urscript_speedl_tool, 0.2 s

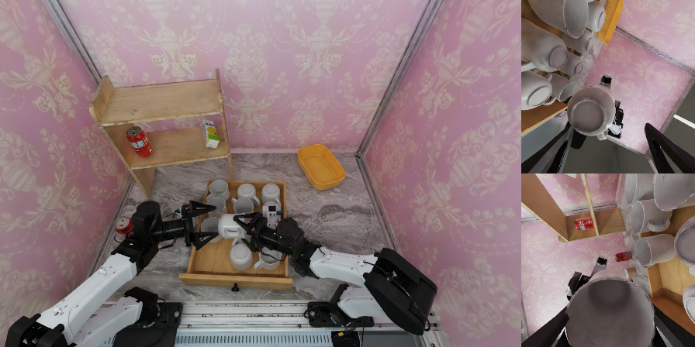R -73 686 343, -89 13 43, 5 98 -20, 76. L -152 655 343, 93 18 31, 2 -88 47, 95. Camera 890, 0 77 63, 100 1 0

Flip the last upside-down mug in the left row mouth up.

speedl(in_tool([0.000, 0.030, 0.019, -0.23, 0.06, -0.13]), a=5) # right
rq_move(88) # right
speedl(in_tool([0.040, 0.020, -0.052, 0.02, 0.27, 0.26]), a=5) # left
rq_move(0) # left
